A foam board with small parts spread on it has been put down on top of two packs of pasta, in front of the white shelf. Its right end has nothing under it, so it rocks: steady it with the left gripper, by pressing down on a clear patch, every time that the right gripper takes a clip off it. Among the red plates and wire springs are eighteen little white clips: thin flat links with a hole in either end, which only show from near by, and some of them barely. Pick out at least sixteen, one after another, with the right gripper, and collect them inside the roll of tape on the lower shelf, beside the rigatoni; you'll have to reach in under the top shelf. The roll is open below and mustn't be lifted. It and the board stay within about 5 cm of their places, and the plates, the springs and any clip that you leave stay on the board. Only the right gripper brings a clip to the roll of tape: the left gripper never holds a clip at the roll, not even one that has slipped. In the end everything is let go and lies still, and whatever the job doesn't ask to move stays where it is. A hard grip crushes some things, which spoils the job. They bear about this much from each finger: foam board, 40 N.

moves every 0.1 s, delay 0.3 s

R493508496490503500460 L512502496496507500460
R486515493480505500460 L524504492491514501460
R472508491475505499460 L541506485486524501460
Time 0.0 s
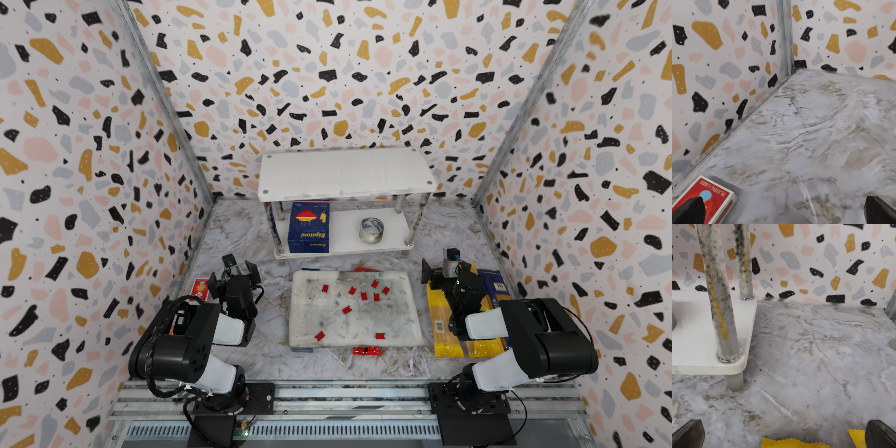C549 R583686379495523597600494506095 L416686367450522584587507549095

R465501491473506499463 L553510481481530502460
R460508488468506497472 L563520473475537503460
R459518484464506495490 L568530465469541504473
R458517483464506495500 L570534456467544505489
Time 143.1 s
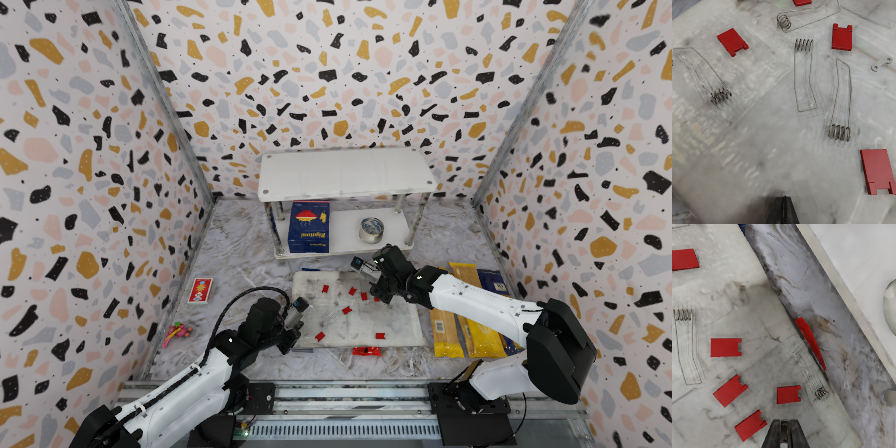C549 R527682365471575560558464573006 L475701329553569548567499426000

R515440586534537542500 L499502499
R517458579530536542500 L499502499
R517475573526534541500 L499502499
R512509562507525530500 L499502499
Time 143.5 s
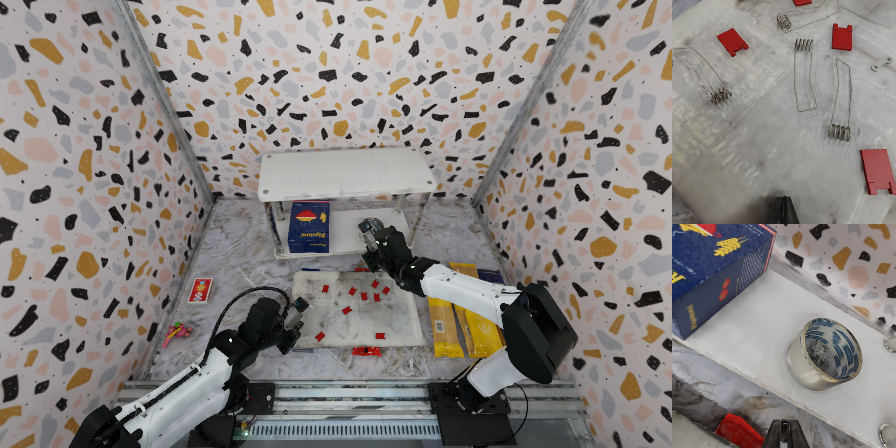C549 R526671386475551582585471544006 L475701329553569548567499426000

R509536552489516520500 L499502499
R507533545480509512500 L499502499
R504528538475504507500 L499502499
R503527520476501500500 L499502499
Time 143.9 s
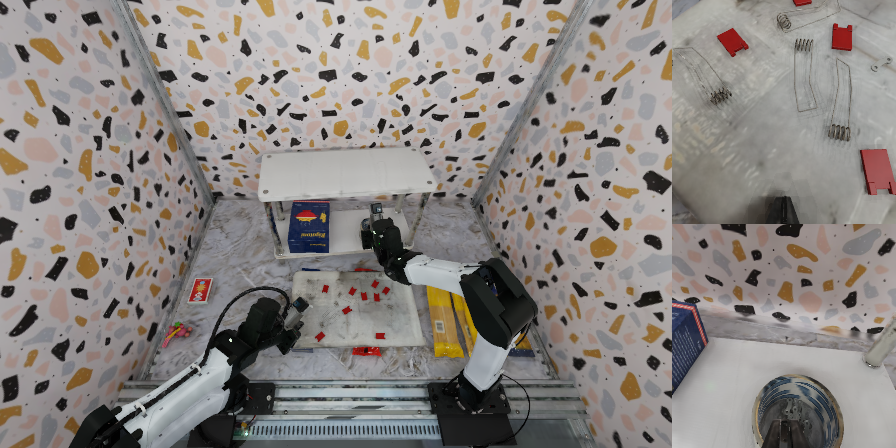C549 R529674408489536593599497514006 L475701329553569548567499426000

R504530504477499494500 L499502499
R506533494483500493500 L499502499
R506530495488501494500 L499502499
R505521499494501497500 L499502499
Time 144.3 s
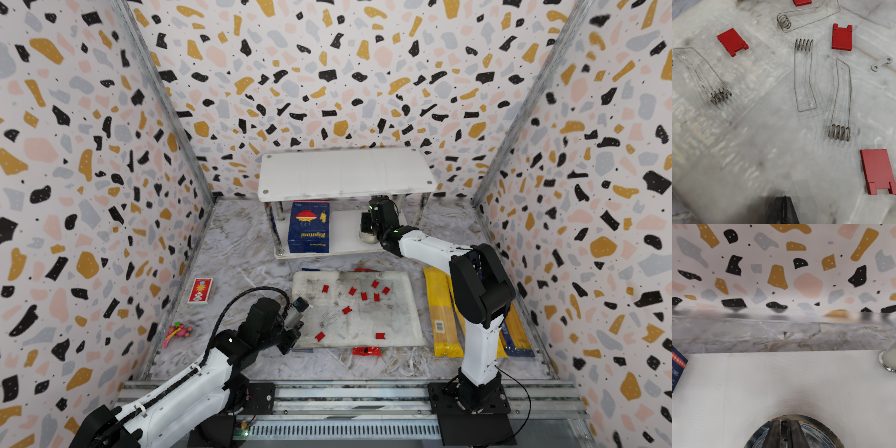C549 R530676418488552584599503512006 L475701329553569548567499426000

R503512504498502498500 L499502499
R502507507 L499502499
R501506508 L499502499
R502505507 L499502499
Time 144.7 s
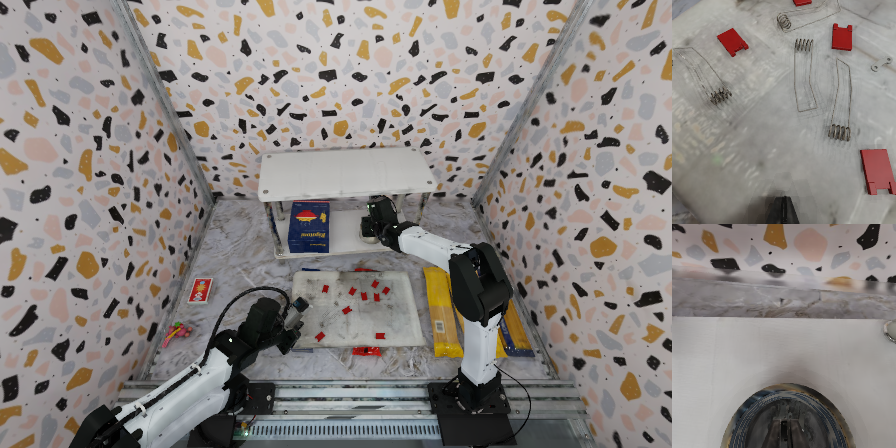C549 R531681415490562578599500513006 L475701329553569548567499426000

R502501505 L499502499
R502497505503502501500 L499502499
R502494505503502501500 L499502499
R501495504 L499502499
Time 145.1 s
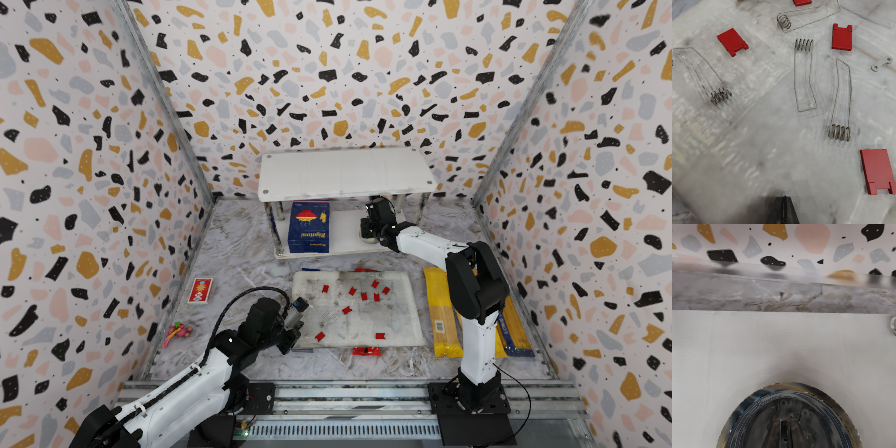C549 R530684416491563577599499513006 L475701329553569548567499426000

R501497502 L499502499
R501498501 L499502499
L499502499
L499502499
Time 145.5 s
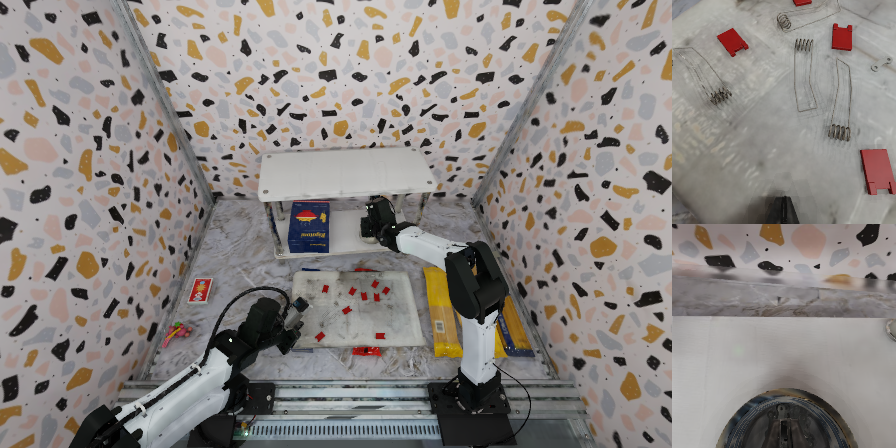C549 R531683417492562578599499511006 L475701329553569548567499426000

L499502499
R505511491494499497500 L499502499
R510522483488499494500 L499502499
R504511491494499497514 L499502499
R497496502502499501505 L499502500
R492464508517500506500 L499502500
R491437510530501510500 L499502499
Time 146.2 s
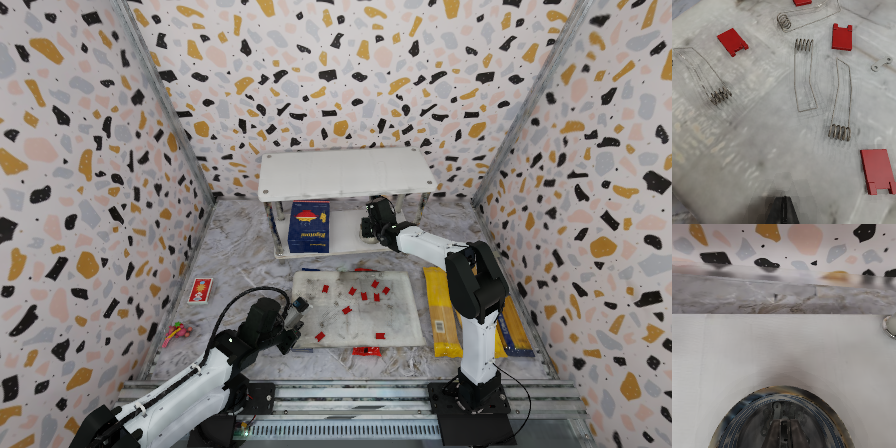C549 R532685416493564577599498510008 L475701329553569548567499426000

R494446486528501512500 L499502499
R498456462523501513500 L499502499
R494478432507498516508 L499502500
R491496414493497519508 L499502499
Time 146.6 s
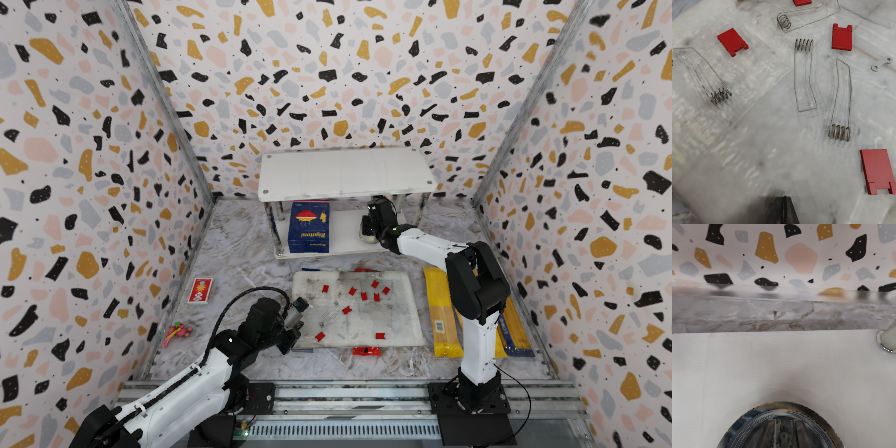C549 R532680418492554584600501508011 L475701329553569548567499426000

R492510404476500523505 L499502499
R493522400463503525500 L499502499
R490526402456507524500 L499502499
R490531402451510522500 L499502499
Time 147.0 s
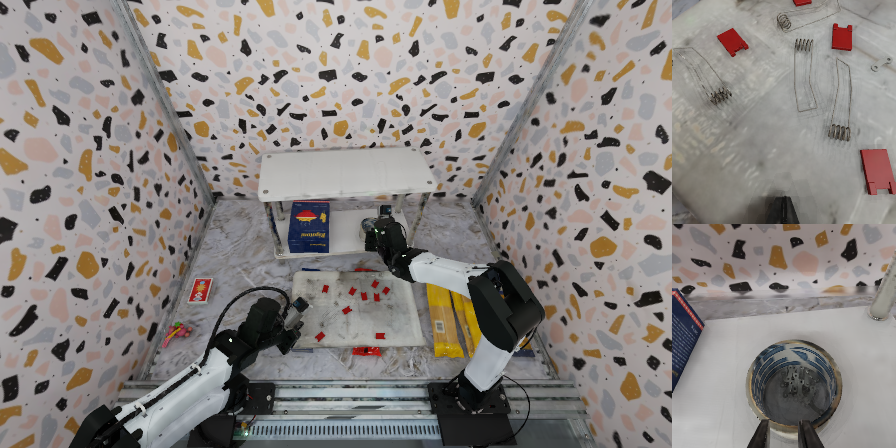C549 R531676394483549585598517509018 L475701329553569548567499426000

R490537400448515517500 L499502499
R492534399447519513500 L499502499
R493535399448525505500 L499502499
R496538398448529498500 L499502499
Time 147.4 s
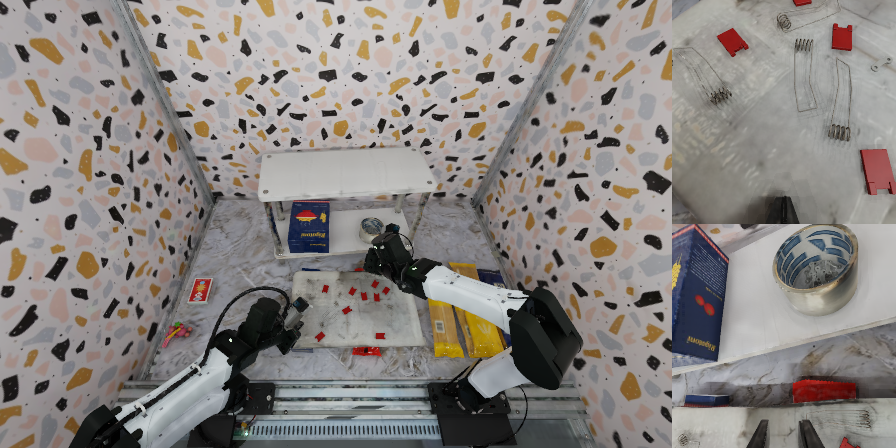C549 R525681369473573563591541491018 L475701329553569548567499426000

R497538403451531492500 L499502499
R501537407453532487500 L499502499
R499526429465524489500 L499502499
R495515450477515494500 L499502499
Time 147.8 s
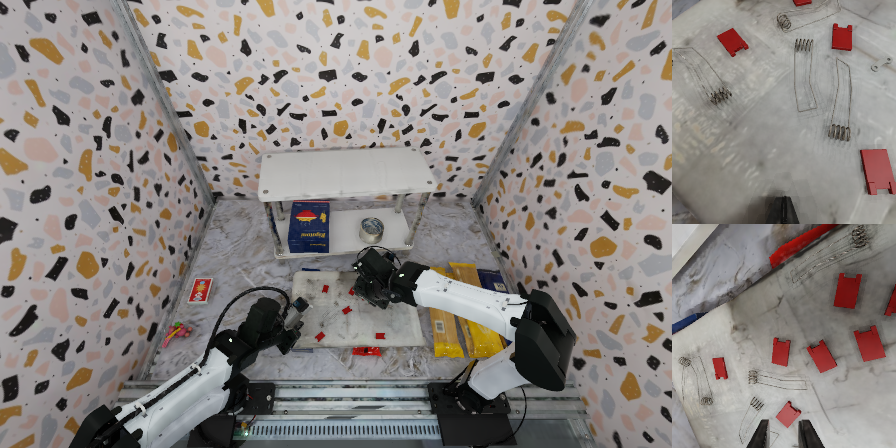C549 R518687346476591535583538459018 L475701329553569548567499426000

R500507469487509496500 L499502499
R505504479491505497500 L499502499
R509503485493502496500 L499502499
R510503487494500496500 L499502499
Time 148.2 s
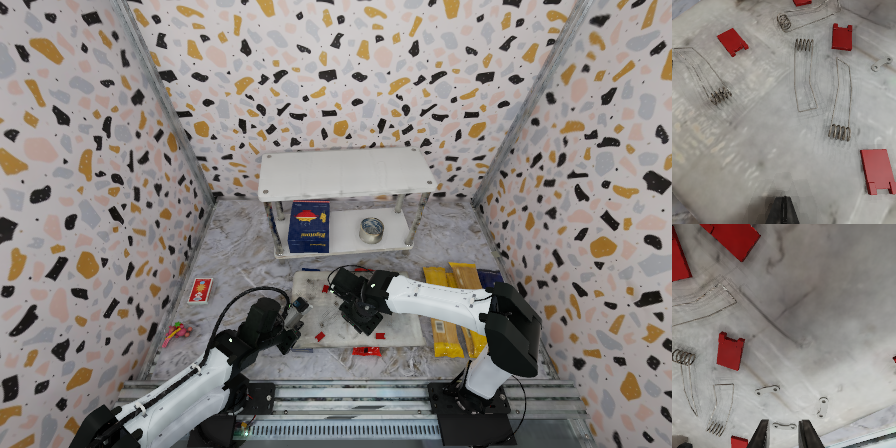C549 R512695328485598510573518434018 L475701329553569548567499426000

R510503488495499495500 L499502499
R510503488495499495500 L499502499
R510503489496499495500 L499502499
R507502492497499496500 L499502499
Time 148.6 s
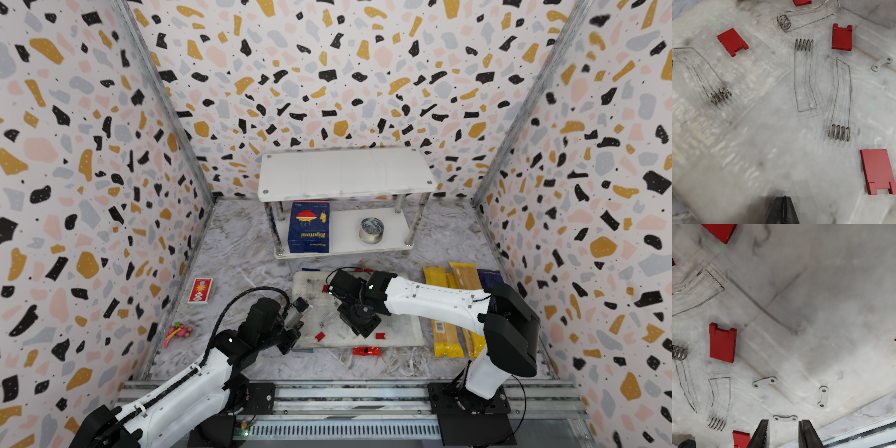C549 R512695327484598508571517431018 L475701329553569548567499426000

R505501495 L499502499
R503501498 L499502499
L499502499
L499502499
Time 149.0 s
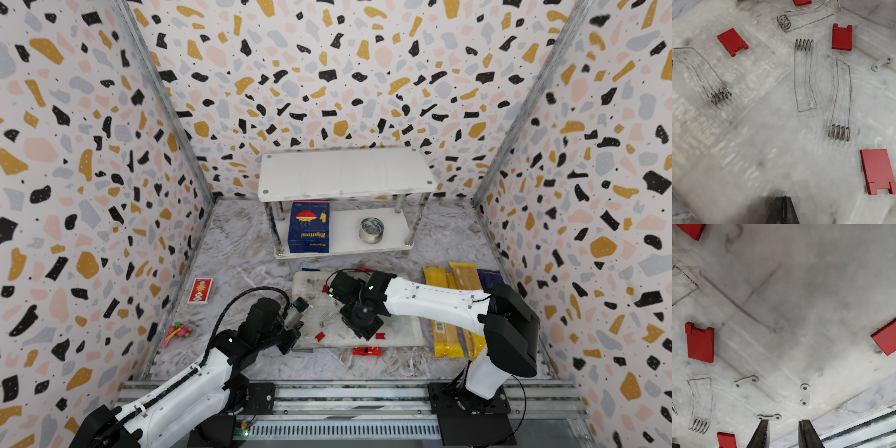C549 R514696324488599504572512431018 L475701329553569548567499426000

L499502499
L499502499
R504511498499498497500 L499502499
R508522495497497494500 L499502499
R510529494496497492500 L499502499
R511531494495497491500 L499502499
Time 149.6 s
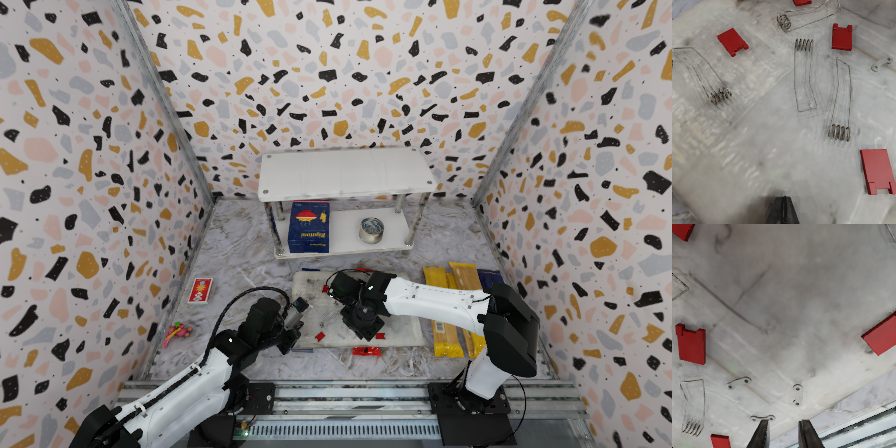C549 R514696324489599504572510431018 L475701329553569548567499426000

R509525495496498492500 L499502499
R507520496497498494500 L499502499
R506515497497499495487 L499502499
R505514497498499496487 L499502499
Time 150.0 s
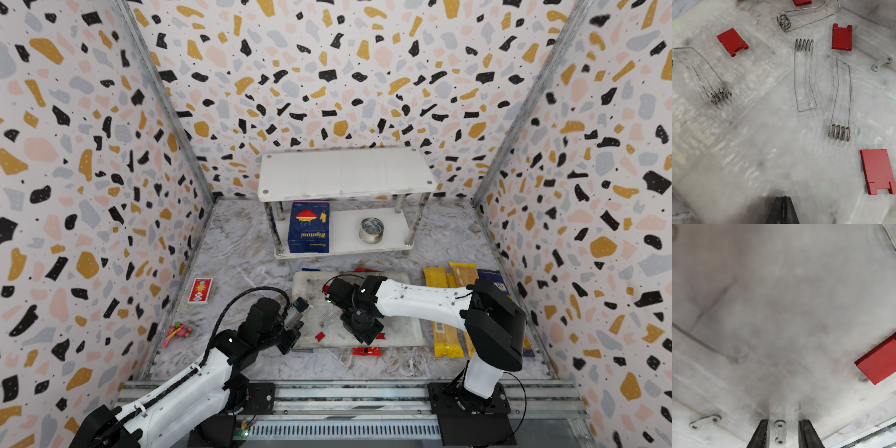C549 R516703323497600500573502432018 L475701329553569548567499426000

R506511496498499497494 L499502499
R507508495498499497500 L498502500
R499482502504497507500 L498502500
R491456510511495516500 L499502499
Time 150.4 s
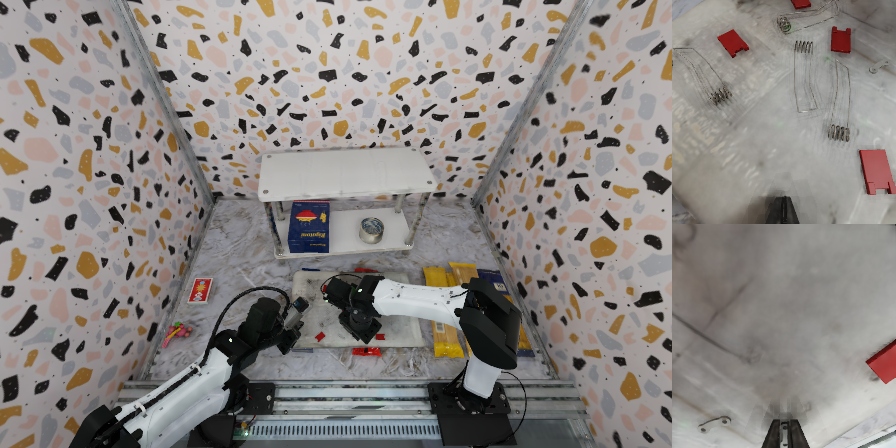C549 R515703324497600500573503432006 L475701329554569548567499426000

R489456531520487518505 L499502499
R489464552528479517500 L499502499
R493477575537475510500 L499502500
R497483590543474505500 L499502499
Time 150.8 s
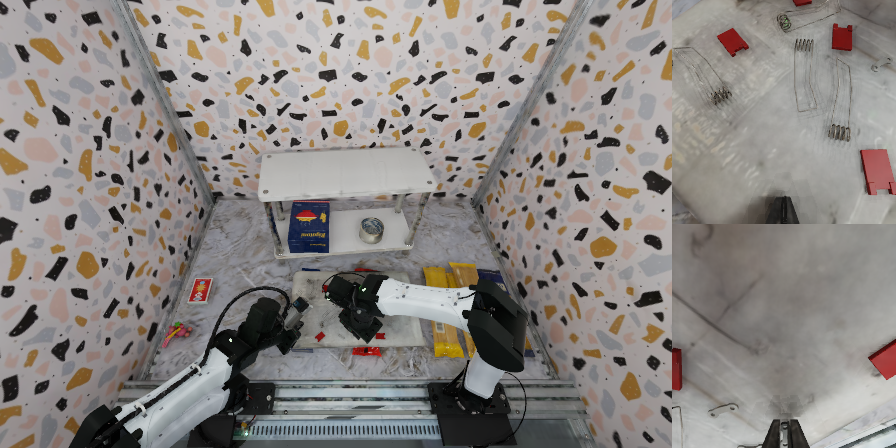C549 R513695325487599506575514436006 L475701329553569548567499426000

R497471597549474501500 L499502499
R497459600553475499500 L499502499
R501445598557479495500 L499502499
R508437595559483492500 L499502500
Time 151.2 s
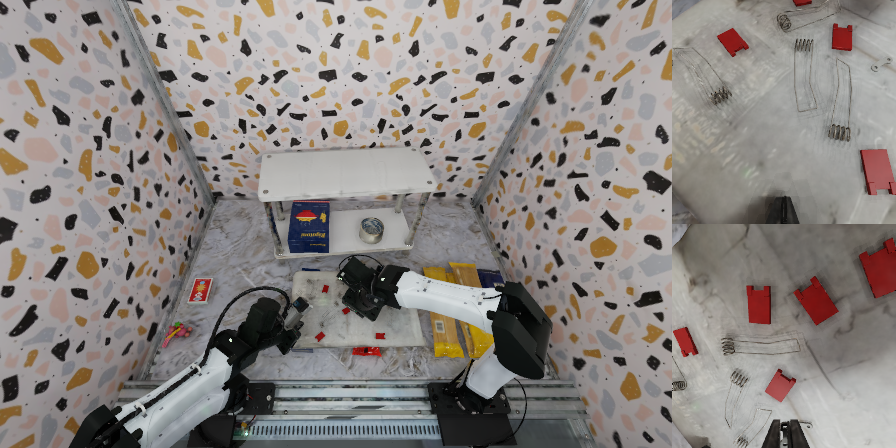C549 R513692347475591532585536462006 L475701329553570548567499426000

R517427589560489488500 L499502499
R525418584561493486500 L499502499
R531426579557499483500 L499502499
R534437575553503481500 L499502499
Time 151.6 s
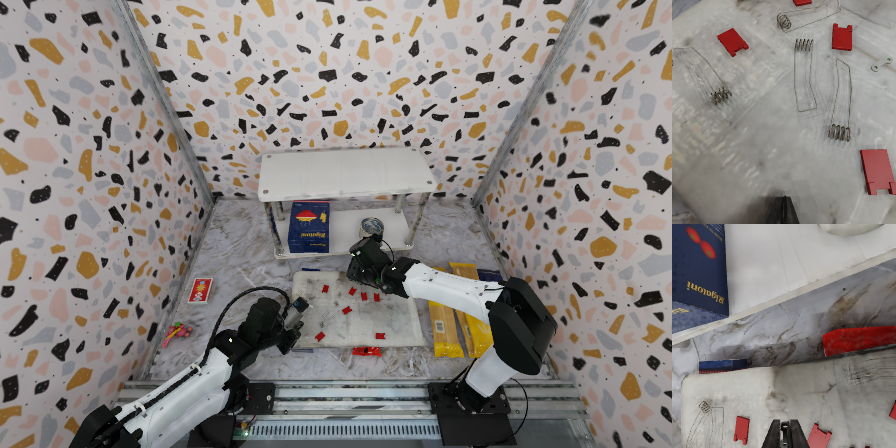C549 R515683370471574561591541494006 L475701329553570548567499426000

R531458571542506482500 L499502499
R527479567531508483500 L499502499
R521513554507503484500 L499502499
R514531545489500485500 L499502499
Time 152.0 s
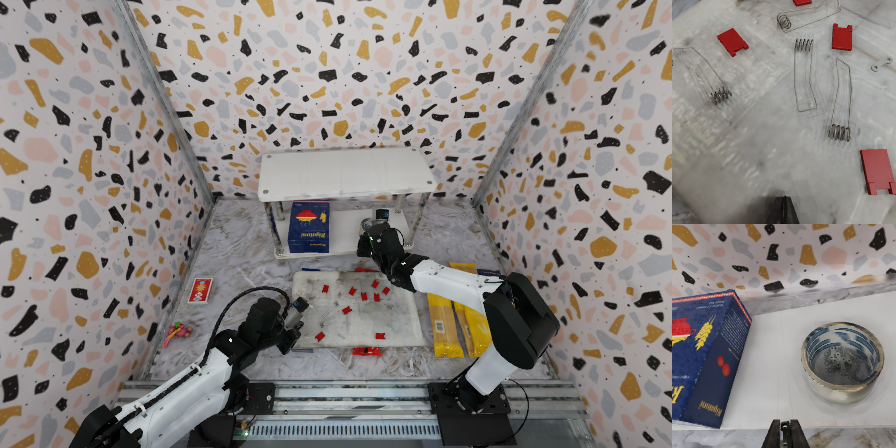C549 R524670394478542588597522513006 L475701329553570548567499426000

R506518538483498492500 L499502499
R501511533481497496500 L499502500
R501513517482498496500 L499502499
R503519505483499495500 L499502499
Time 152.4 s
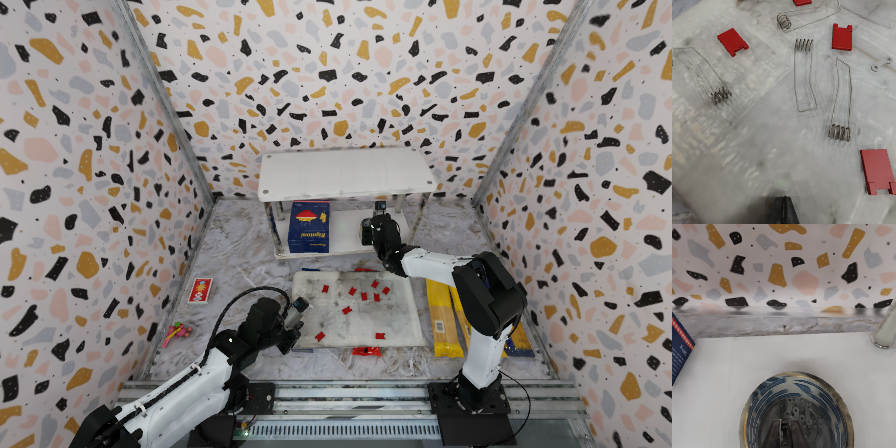C549 R530678411490543590599504510006 L475701329553570548567499426000

R504521496487499495500 L499502499
R503516496492499497500 L499502499
R503506499 L499502499
R501497503 L499502499
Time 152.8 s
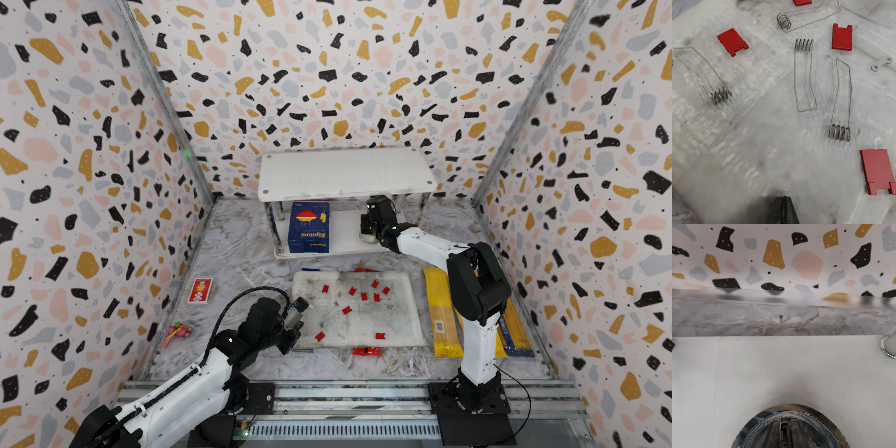C549 R530680418491558581599500511006 L475701329553570548567499426000

R500494506503501502500 L499502499
R500493506503501503500 L499502499
R500492506503501503500 L499502499
R500493506503501502500 L499502499
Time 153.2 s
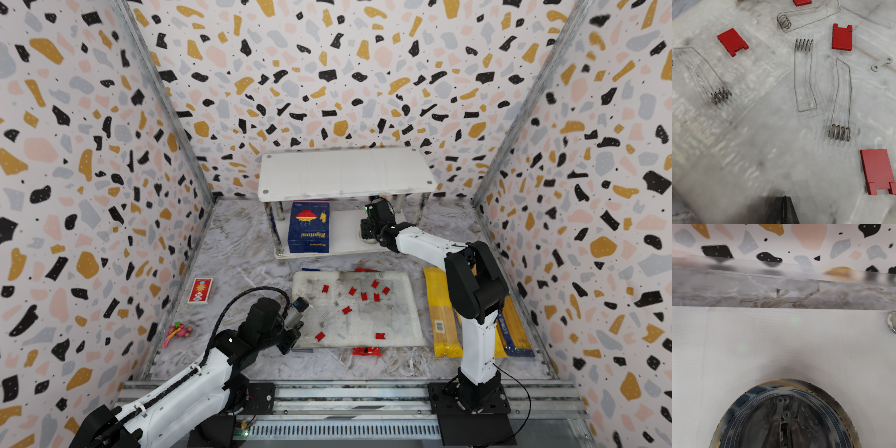C549 R531685415493564577599497512006 L475701329553570548567499426000

R499493506503501502500 L499502499
R499494504503500502500 L499502499
R499497503 L499502500
L499502499
L499502499
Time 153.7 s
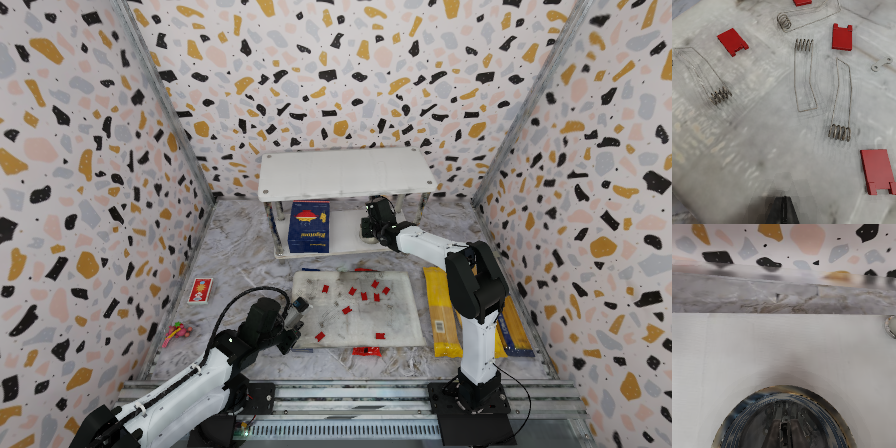C549 R531683417492562578599499511006 L475701329553570548567499426000

R500502498 L499502499
R500503498 L499502499
R500503498 L499502499
R501503498 L499502499
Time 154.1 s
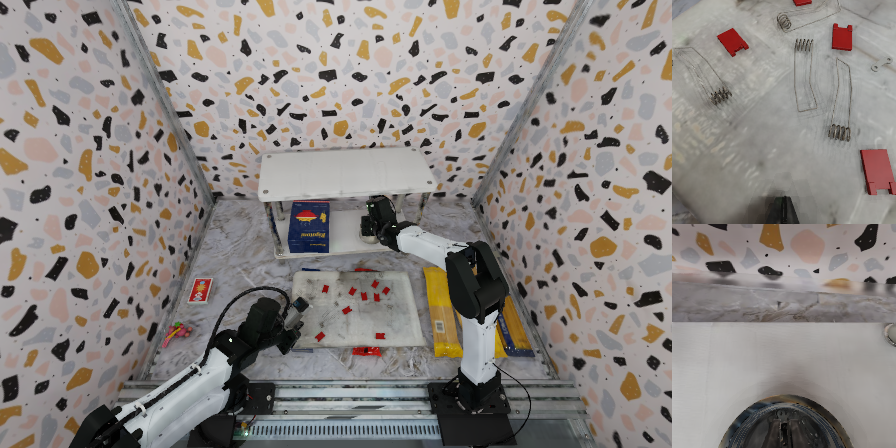C549 R531683417491561579599500511006 L475701329553570548567499426000

R501503498 L499502500
R501503498
R501503498 L499502499
R501502499 L499502499
L499502499
L499502499
L499502499
R505511491494500496500 L499502499
R510521482488500493500 L499502499
R505510491494500497514 L499502499
R498495504503500501505 L499502499
R493462511519501506500 L499502499
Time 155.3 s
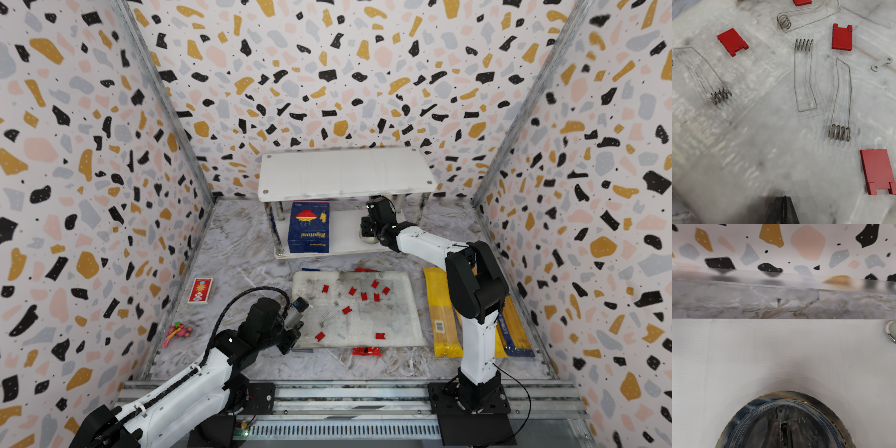C549 R531684417492562578599499511006 L475701329553570548567499426000

R491435514532502509500 L499502499
R494441491530500506500 L499502499
R495443471528498504500 L499502500
R489458443517491501511 L499502499
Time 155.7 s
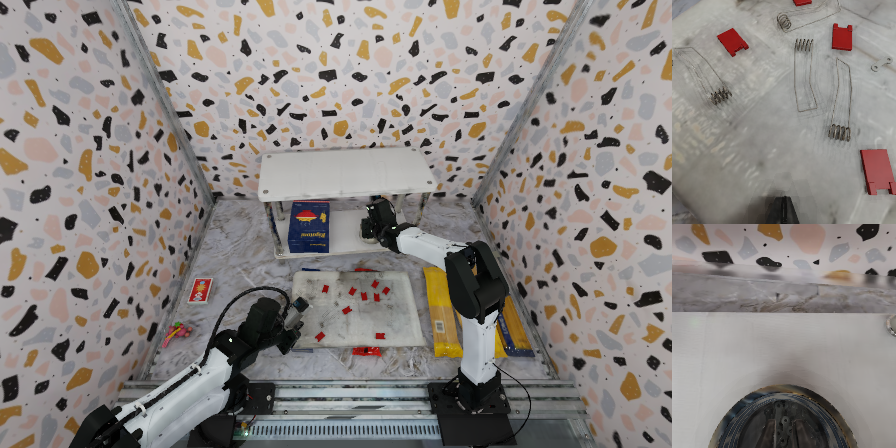C549 R532685416492561579599499511011 L475701329553570548567499426000

R483474428507485498511 L499502499
R482493419493479492506 L499502499
R482508414483475487500 L499502500
R478513415477471485500 L499502499
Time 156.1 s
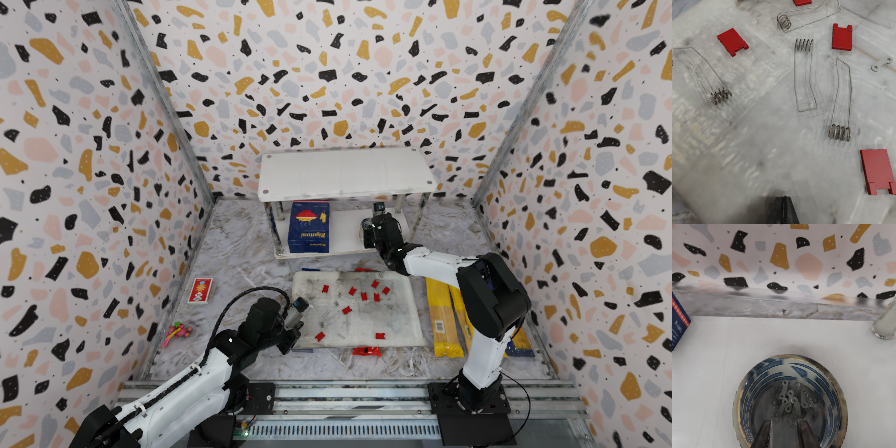C549 R531679404487547587599498516018 L475701329553570548567499426000

R475517415474469483500 L499502499
R476524413472469482500 L499502500
R478526412471469481500 L499502499
R481529414470470480500 L499502499
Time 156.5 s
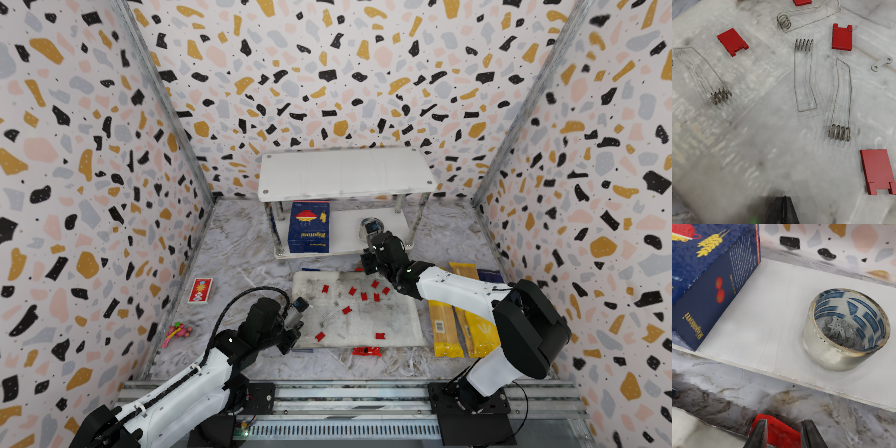C549 R522680376469562572589493544021 L475701329553570548567499426000

R483531416470472478500 L499502499
R484528425472475479500 L499502499
R486528430474478480500 L499502499
R489517448482483486500 L499502500
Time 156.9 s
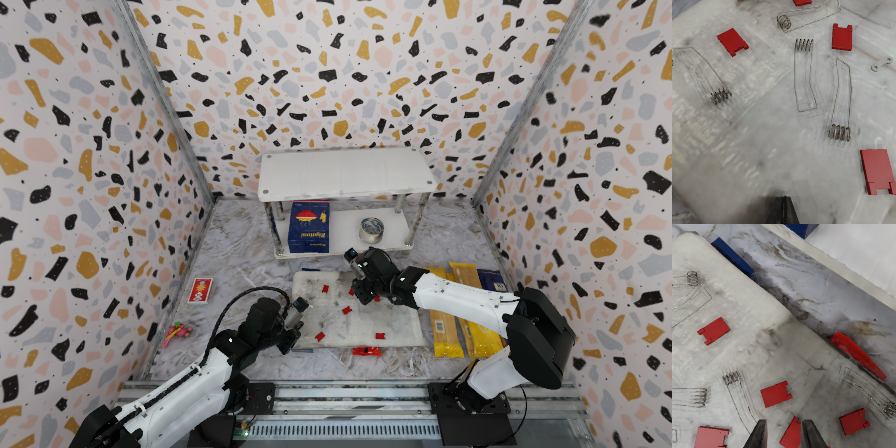C549 R515688354465582545573494568021 L475701329553570548567499426000

R488506464490488492500 L499502499
R493499481495493496500
R496497490497496498500 L499502499
R500497494498497498500 L499502499
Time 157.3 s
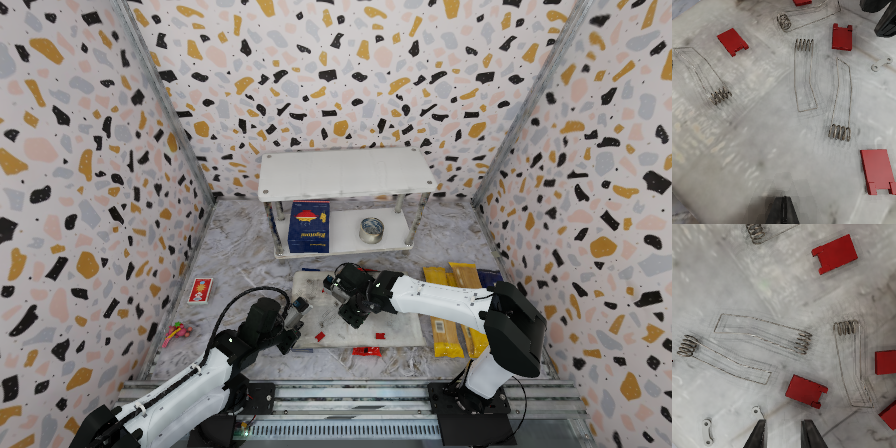C549 R508696335473595517556500583021 L475701329553570548567499426000

R501497495498498498500 L499502499
R500497496499498498500 L499502499
R500497496499498498500 L499502500
R500497496 L499502499
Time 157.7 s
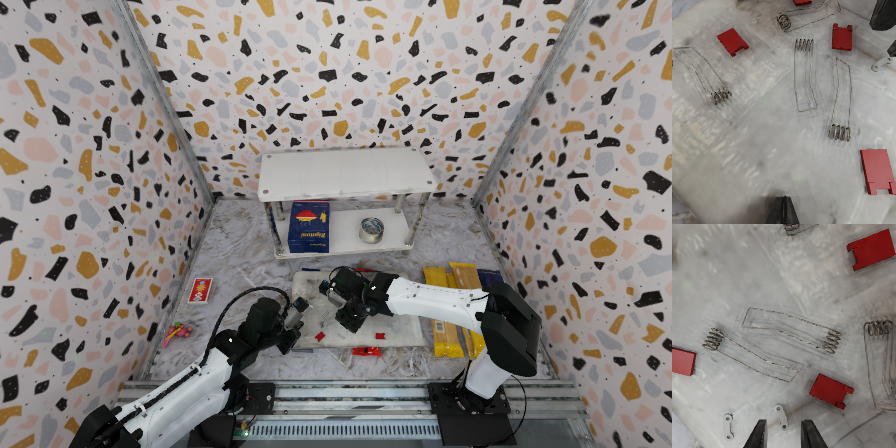C549 R507696333473595516554501584021 L475701329553570548567499426000

R500499496 L499502499
R501500497 L499502499
hold
L499502499
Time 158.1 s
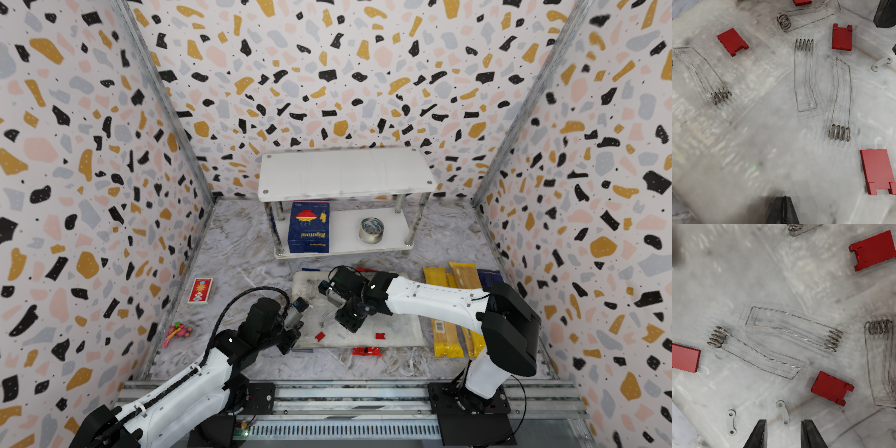C549 R507695333474595515553501585021 L475701329553570548567499426000

L499502499
L499502499
R501510499498498498500
R503520497497497495500 L499502499
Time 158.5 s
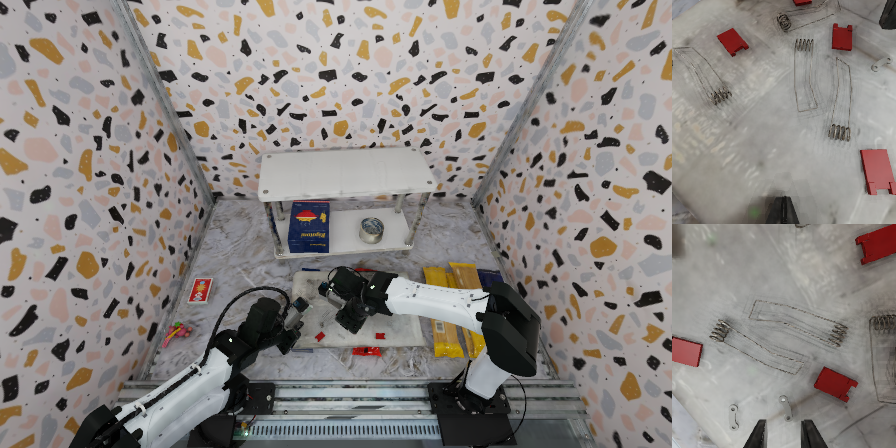C549 R507695332475596514552501585021 L475701329553570548567499426000

R505527496495497493500 L499502499
R506528497495498493500 L499502500
R506523497496499494500 L499502500
R506519498497500495500 L499502499
R505517498497501496484 L499502499
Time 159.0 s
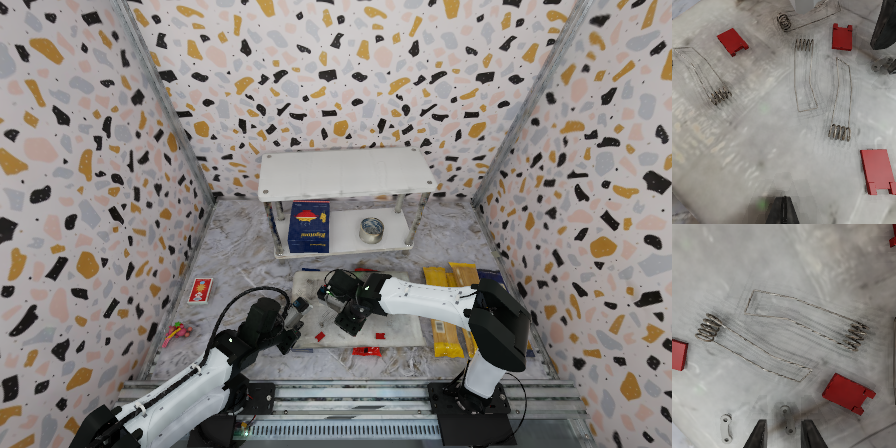C549 R508701331480597510550501586021 L475701329553570548567499426000

R505516498498501496484 L499502499
R506513499499501497493 L499502499
R506509499500501498500 L499502500
R500482506505502506500 L499502500
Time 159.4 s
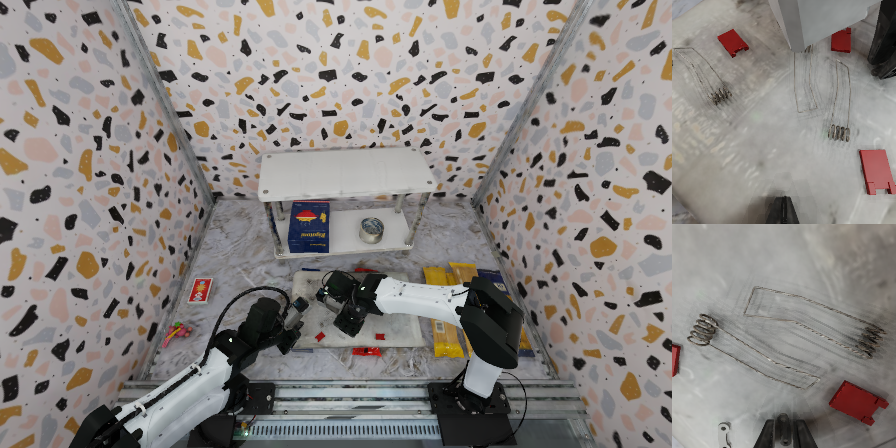C549 R507703331481598509550502587009 L475701329553569548567499426000

R494455513511503514500 L499502499
R497451527517508517505 L499502499
R501455540521513518500 L499502500
R508463557524519517500 L499502500
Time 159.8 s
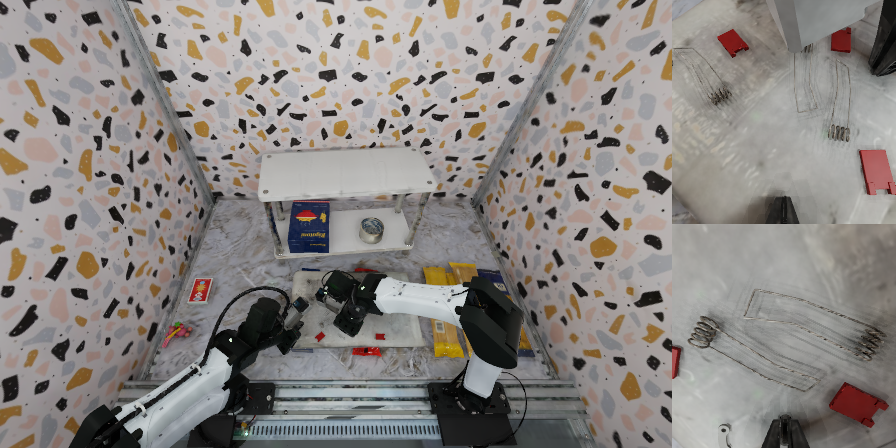C549 R507700331479597510550502587006 L475701329553570548567499426000

R514468569525524517500 L499502499
R517459579529527520500 L499502499
R517447585533529523500 L499502499
R518447588535529524500 L499502499
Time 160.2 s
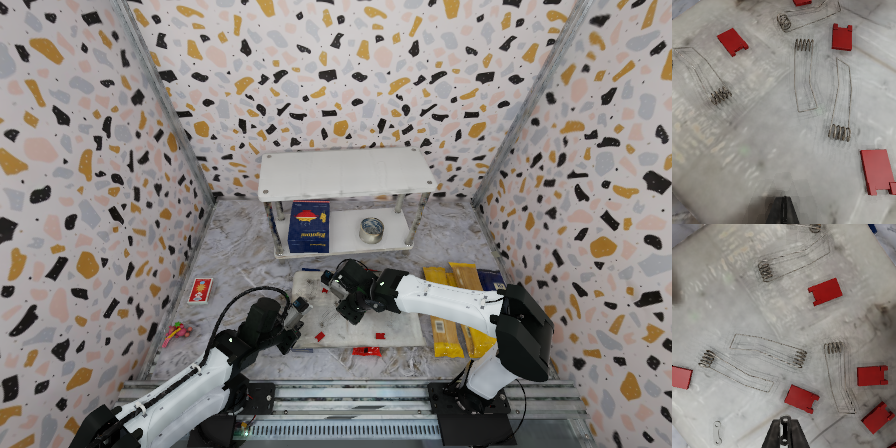C549 R506689341466590528557496582006 L475701329553570548567499426000

R520452590535530524500 L499502499
R525455586535529523500 L499502499
R528454584535529524500 L499502499
R529456579533527523500 L499502499
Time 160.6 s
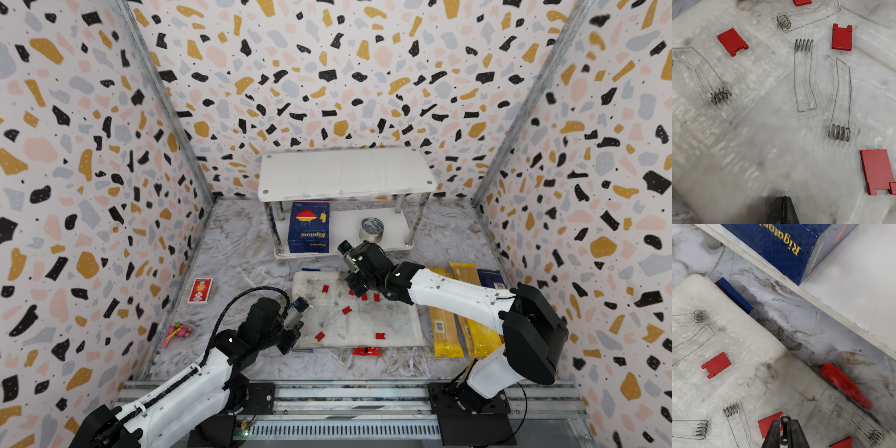C549 R512680365464572559577488562006 L475701329553570548567499426000

R530455576532525523500 L499502499
R530472569524522519500 L499502499
R530487563516520515500 L499502499
R526512552499516509500 L499502499
